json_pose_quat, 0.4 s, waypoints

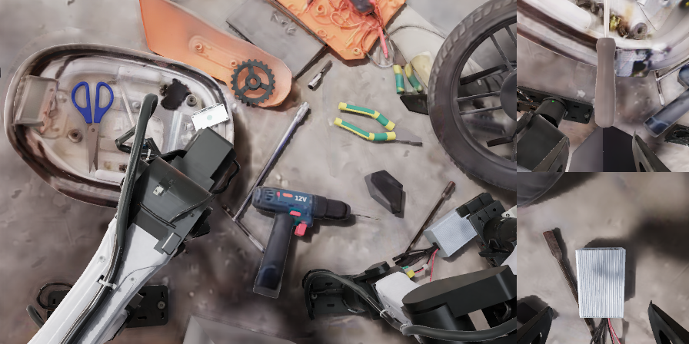R 109 -457 89, 15 -21 -97, -87 -49 -3, 88. L 120 137 186, 0 -2 -100, 30 -96 2, 56. Camera 48 154 884, 21 -22 -95, -5 -98 21
{"right": {"position": [0.109, -0.457, 0.089], "rotation": [0.052, 0.857, -0.500, 0.116], "gripper": 0.088}, "left": {"position": [0.120, 0.137, 0.186], "rotation": [0.008, 0.989, 0.149, -0.003], "gripper": 0.056}}

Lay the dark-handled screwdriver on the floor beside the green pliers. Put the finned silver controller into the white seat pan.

{"right": {"position": [0.116, -0.465, 0.023], "rotation": [0.049, 0.860, -0.495, 0.117], "gripper": 0.087}, "left": {"position": [0.121, 0.135, 0.120], "rotation": [0.007, 0.991, 0.136, -0.006], "gripper": 0.055}}
